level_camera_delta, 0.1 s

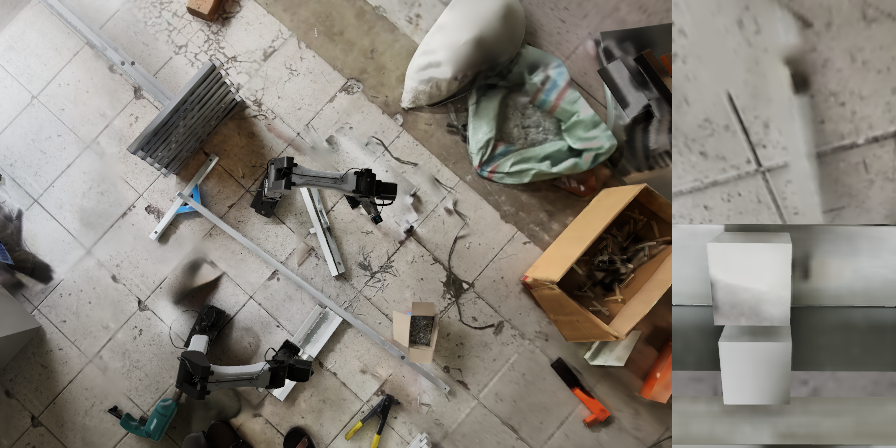R -195 1330 -401, -1 100 0, -59 -1 -81, 17. L 73 1242 165, 0 100 0, -87 0 -49, 62. Camera 1392, -1 100 5, 100 1 0

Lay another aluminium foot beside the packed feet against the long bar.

R504501500500500499483 L500500500500500500501
